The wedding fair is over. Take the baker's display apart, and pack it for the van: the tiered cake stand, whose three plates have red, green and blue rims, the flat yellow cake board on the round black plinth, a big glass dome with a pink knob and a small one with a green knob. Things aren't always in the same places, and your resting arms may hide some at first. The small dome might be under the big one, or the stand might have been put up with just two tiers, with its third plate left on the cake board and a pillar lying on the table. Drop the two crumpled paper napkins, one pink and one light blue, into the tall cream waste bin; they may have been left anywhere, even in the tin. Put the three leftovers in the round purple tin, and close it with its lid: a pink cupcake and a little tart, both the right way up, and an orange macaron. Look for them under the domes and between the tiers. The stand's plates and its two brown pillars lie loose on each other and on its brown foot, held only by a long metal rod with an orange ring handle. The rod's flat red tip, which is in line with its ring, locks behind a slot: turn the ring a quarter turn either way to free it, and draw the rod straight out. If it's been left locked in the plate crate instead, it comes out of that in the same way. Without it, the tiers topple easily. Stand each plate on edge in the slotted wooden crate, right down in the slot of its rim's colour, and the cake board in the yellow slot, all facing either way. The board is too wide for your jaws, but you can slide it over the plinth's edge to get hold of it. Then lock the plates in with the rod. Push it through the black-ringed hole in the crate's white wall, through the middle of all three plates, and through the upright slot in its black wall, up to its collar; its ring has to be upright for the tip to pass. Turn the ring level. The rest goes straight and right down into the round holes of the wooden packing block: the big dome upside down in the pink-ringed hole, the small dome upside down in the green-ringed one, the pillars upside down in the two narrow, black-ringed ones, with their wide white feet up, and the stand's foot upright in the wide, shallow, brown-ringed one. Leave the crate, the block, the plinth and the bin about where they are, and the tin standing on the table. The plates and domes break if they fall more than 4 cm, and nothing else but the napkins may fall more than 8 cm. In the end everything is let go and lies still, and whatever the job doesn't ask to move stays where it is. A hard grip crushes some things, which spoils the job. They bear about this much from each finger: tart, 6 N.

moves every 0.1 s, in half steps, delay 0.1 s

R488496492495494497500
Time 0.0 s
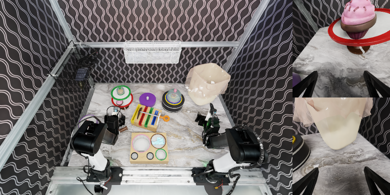C551 R598699371523528593597505474092 L436708376481541589597521511093

R476492485492486495500
R455482471486474489500
R435478461479466484500
R423488453470458480491
R422502447462456478491
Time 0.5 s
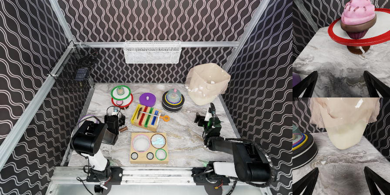C551 R590692366511530595599499489088 L436708376481541589597521511093

R423512446457456477491
R421506449457456477495
R422500447460456477493
R425498447460456477495
R427496443463456476494
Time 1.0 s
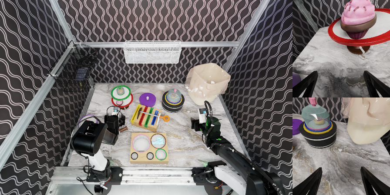C551 R576690357491549587597486518076 L436708376481541589597521511093

R428492442463456476500
R429490440466456476494
R429486440467458477500
R432488439467458477494
R434490441467460477500
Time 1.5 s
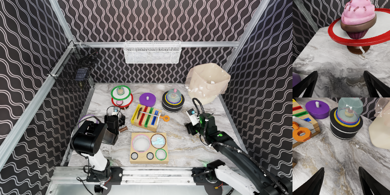C551 R561686348475567570585481549067 L436708376481541589597521511093

R436490440467460477494
R437490438467460477500
R439488439469460478494
R439490439469460478495
R437492438469458478493
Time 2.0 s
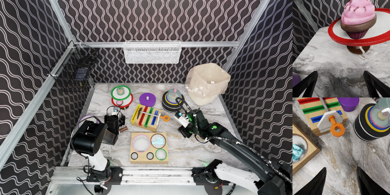C551 R546683338468582548566482573058 L436708376481541589597521511093

R437494438469458478495
R437496438469458478500
R437498438469458478500
R461498453476470485500
R467502455478474486500
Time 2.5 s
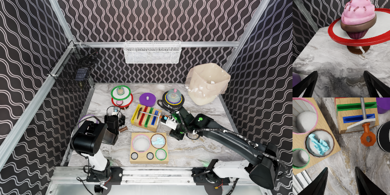C551 R532682330469592525542489590054 L436708376481541589597521511093

R472504458480476487500
R470502462483478489500
R473506468485480490500
R481506471487482491500
R479506474488484492500
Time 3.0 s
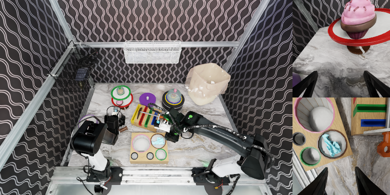C551 R527684326473595514531495595054 L436708376481541589597521511093

R484504478490486493500
R489504481492490495500
R493504486493492496500
R493506486493492496500
R490508486495492497500
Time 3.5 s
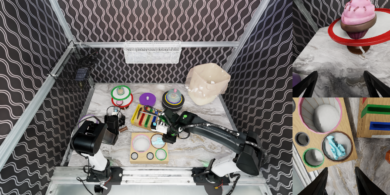C551 R524687325474596510527497596054 L436708376481541589597521511093

R489510488495492497500
R489506488496494500500
R492502490496494500500
R494500491496496500500
R497500491496496500500
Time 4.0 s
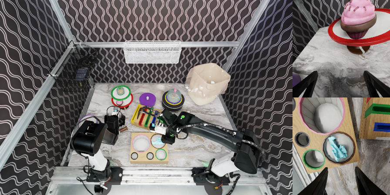C551 R523688324475596508525498597054 L436708376481541589597521511093

R497500491
R497498491
R497498493
R499498494
R501496498
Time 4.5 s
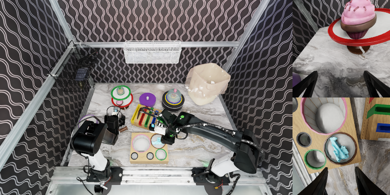C551 R522688324475596507524500597054 L436708376481541589597521511093

R502496497
R504498498
hold
hold
hold
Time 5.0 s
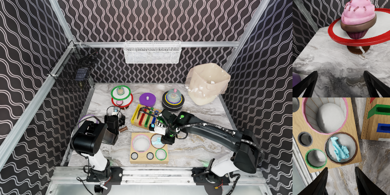C551 R523688323475597506524500597054 L436708376481541589597521511093

hold
hold
R494504501502488494500
R489506502501476487500
R483512504501466479500
R486516503502460475500
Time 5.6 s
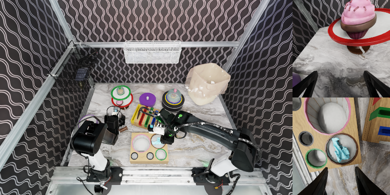C551 R520688324478597504515500599054 L436708376481541589597521511093

R493518500503458473500
R497516501504458472500
R499516502504458472505
R501518503504460472505
R505532503502466475500
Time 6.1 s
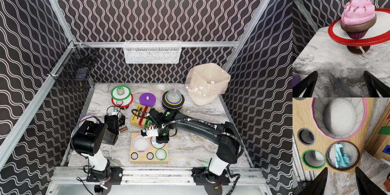C551 R515690325490600500489499599058 L436708376481541589597521511093

R509542501502472478500
R513534501502482482500
R513534501503490488500
R513534501503494492500
R513538501503498492500
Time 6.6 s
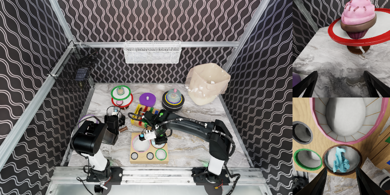C551 R514695325496600500478499597058 L436708376481541589597521511093

R514542500501498491500
R512540500502498494500
R512540500502498494500
R514538500500500493500
R512538500500500493500
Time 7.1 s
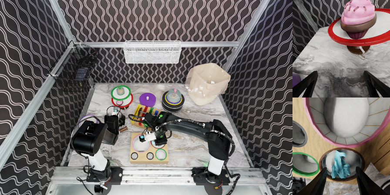C551 R514699325496600500477499597058 L436708376481541589597521511093

R512534500500500493500
R514530500501500491500
R516524498500500493500
R517520496500500493500
R518520498501500491500
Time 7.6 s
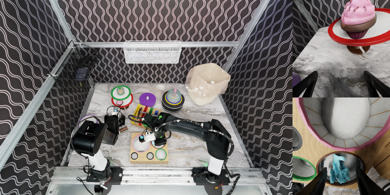C551 R514700325496600500477499597058 L436708376481541589597521511093

R518520498501500491500
R516516498500500493500
R508510498
R504506500
hold
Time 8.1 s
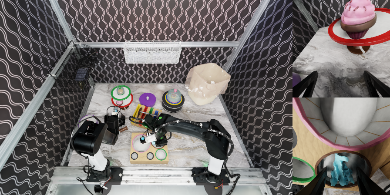C551 R516703325499600500477499597058 L436708376481541589597521511093

hold
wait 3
R500500500500500500495
R500500500500500500495
R500500500500500500494
R500500500500500500494
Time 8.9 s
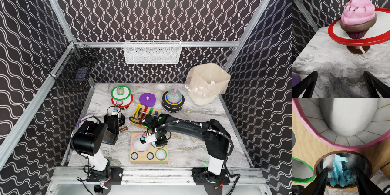C551 R516703325499600500477499597053 L436708376481541589597521511093

R500500500500500500494
R500500500500500500494
R500500500500500500494
R500500500500500500494
R500500500500500500494
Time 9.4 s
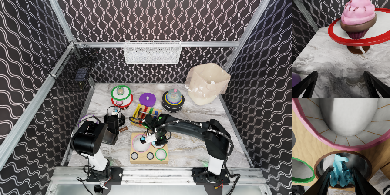C551 R516703325499600500477499597042 L436708376481541589597521511093

R500500500500500500494
R500500500500500500494
R500500500500500500494
R500500500500500500494
R500500500500500500494
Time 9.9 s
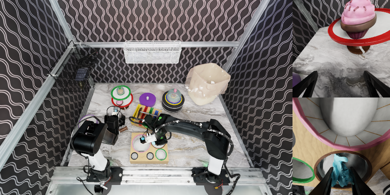C551 R516703325499600500477499597032 L436708376481541589597521511093

R500500500500500500494
R500500500500500500494
R500500500500500500494
R500500500500500500494
R500500500500500500495
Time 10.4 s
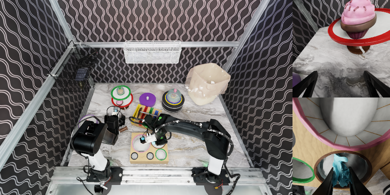C551 R516703325499600500477499597027 L436708376481541589597521511093

R500500500500500500495
R500486500500500500507
R500472500
R500452500
R499434502
R505436508
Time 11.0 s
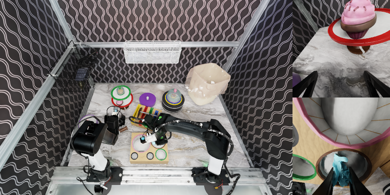C551 R516700325500600500477500597027 L436708376481541589597521511093

R515446510502502504500
R534446524506506509500
R546434539510510514500
R565418561515518524500
R578412571519524529500
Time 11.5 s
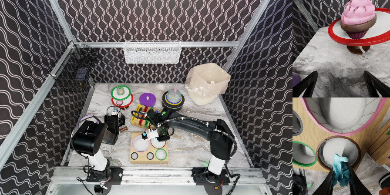C551 R521692330496600503481496598027 L436708376481541589597521511093

R582412579522526533500
R576412582524526537500
R568414582524526540500
R564414582525526542500
R552420574524522540500
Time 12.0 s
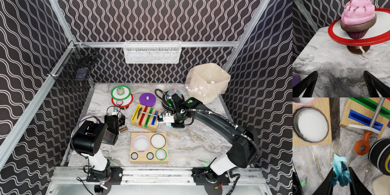C551 R540679347481596518506483598027 L436708376481541589597521511093

R542424568523518538500
R531430558522514536500
R529426559524514537500
R530418564528516537500
R528412563529516536500
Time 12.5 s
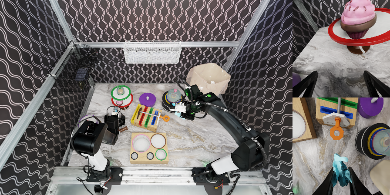C551 R552673357470591528524479595027 L436708376481541589597521511093

R529406569532516535500
R530400572534516536500
R528400571534516536500
R530402572534516536500
R532402573534518536500
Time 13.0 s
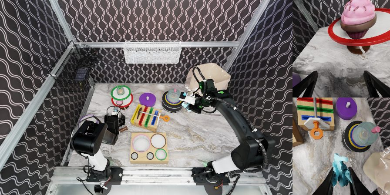C551 R562665368462582542541474588027 L436708376481541589597521511093

R530406572532518535500
R533408574532520535500
R534410577532520535500
R535412575530520534500
R537406579532520535500
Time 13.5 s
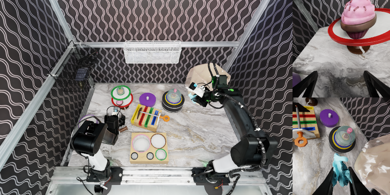C551 R571658378458571556557474577027 L436708376481541589597521511093

R539402580533520533500
R536404573532518532500
R539404573534520532500
R543402573533520533500
R539406568533518531500
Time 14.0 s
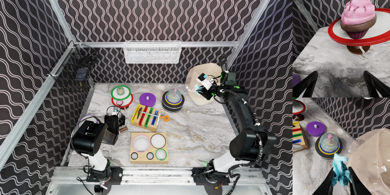C551 R580652390457560568572478566027 L436708376481541589597521511093

R544404571534518529500
R544402571535520530500
R536406562534516524500
R543404563533518526500
R547400568535518527500
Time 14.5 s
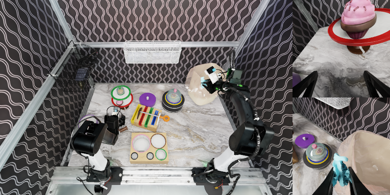C551 R588648401460549577583484553027 L436708376481541589597521511093

R544404561534516524500
R550406563534518524500
R551408564534520524500
R557408570537520524500
R558412568535520523500
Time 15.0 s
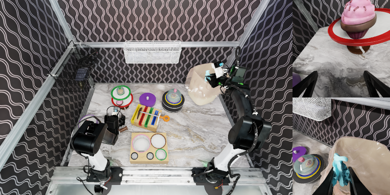C551 R597645412465537586591493541027 L436708376481541589597521511093

R557416563535520520500
R552418555534518517500
R540418538531514511500
R536422533531512508500
R535426530530510505500
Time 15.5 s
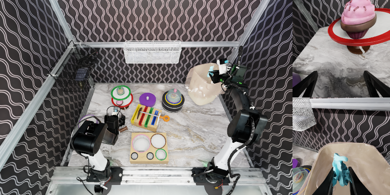C551 R604646421469530590595501532027 L436708376481541589597521511093

R535428530528510504500
R529430521527508503500
R525432516526506500500
R522432514524506499500
R522436517524506499500
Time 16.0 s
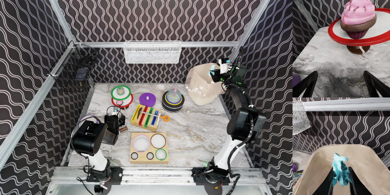C551 R606646425471526592596503529027 L436708376481541589597521511093

R524444518523506498500
R525444516523506498500
R525440513524506499500
R521432511524504499500
R518430509523504498500
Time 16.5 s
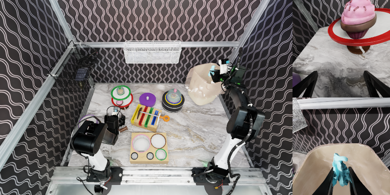C551 R608649426472526593596504528027 L436708376481541589597521511093

R516434508523504498500
R515432507523502498500
R515432507523502498500
R514432504521502497500
R511438505519502496500
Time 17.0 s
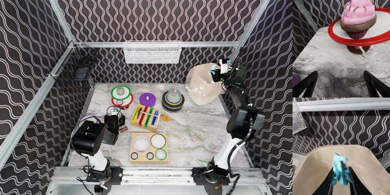C551 R609646427473523594596503527027 L436708376481541589597521511093

R506454502516500498500
R500474500510500499500
R498488499
R497496498
R498500496
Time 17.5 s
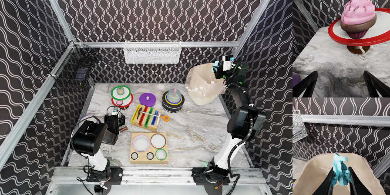C551 R610641428474516595597500526027 L436708376481541589597521511093

R498502496
R498502496
R498502496
R498502496
R498502496
R498502496
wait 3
R498496499
R499494497
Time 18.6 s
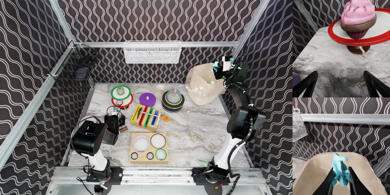C551 R610642428474517595597500526027 L436708376481541589597521511093

R499494497
R498494499500500500535 L503488499
R498494499500500500535 L504476500498498499500
R501492491500500500520 L503460499495496497500
R503488485 L502446501494494494500
R505482474 L492448497489488491500
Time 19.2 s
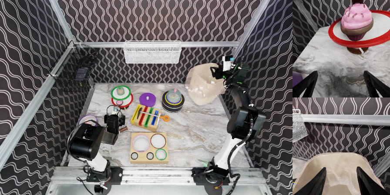C551 R610640427474516595596500526061 L437703376481542589597520511093

R510480466 L482464488480484490500
R512492474 L469482478473480487494
R507504485 L457490470469476485494
R504518498493500500500 L443496463464472482493
R501526503492500502500 L436500459462468478495
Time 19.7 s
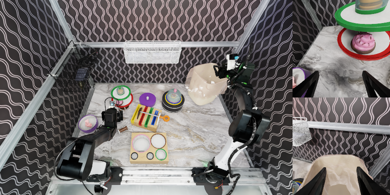C551 R611634423474514596597499526061 L432695374476552582597513520085

R501526503492500502500 L433504457461468475494
R502524504493500500500 L435510453461468472500
R502522504493500500500 L435516449460470470494
R502518504 L438516448460470470495
R502514504 L440518449461470468494
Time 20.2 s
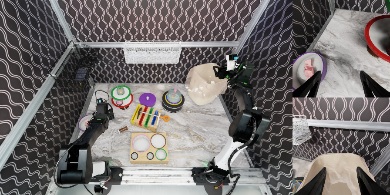C551 R611636423474516595597500526061 L417694368469570564592504540076

R502510504 L442524450460470470500
R502508504 L443530449460470470494
R501506506 L444532447461470468495
R502506504 L446528451463470469494
R502506504 L454524456466474471500
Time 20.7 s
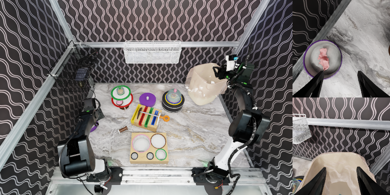C551 R611636422474517595597500526061 L403697361470586541581500559067

R502506504 L467520462471480474500
R502506504 L477518466476484478500
R502504504 L482516469480486480500
L486514474482486484500
L488512478484488485500
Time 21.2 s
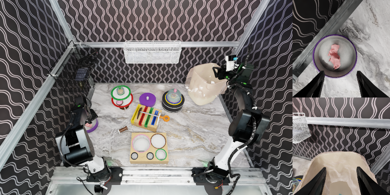C551 R611638423474518595597500526061 L396699358476593527573499568065

R500494500 L490510479485490486500
R500494500 L491508480488492490500
R500494500 L491508485488490490500
R500494500 L493510488489490488500
R500494500 L494508491490490489500
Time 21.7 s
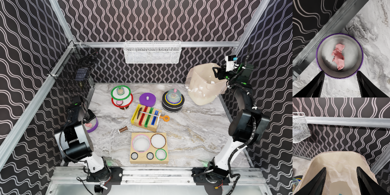C551 R611638423474518595597500526061 L394701357479595522569499572065

R500494500 L499506487491492492500
R500494500 L501502487493496493500
R500494500 L503500488493496493500
R500494500 L503502488494498494500
R500494500 L501502487494498494500
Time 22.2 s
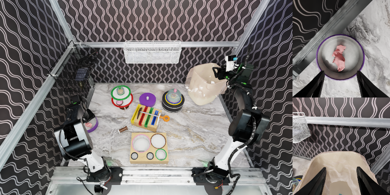C551 R611638423474518595597500526061 L393701357481596520568498574065

R500494500 L503502488493498496500
R500494500 L503502492495498497500
hold
hold
hold
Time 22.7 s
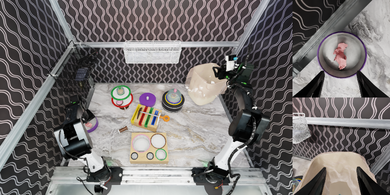C551 R611637423474517595597500526061 L394701356482597517567499574065

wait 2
L495508504
L490518508
L484536514
L479546518
L482540517
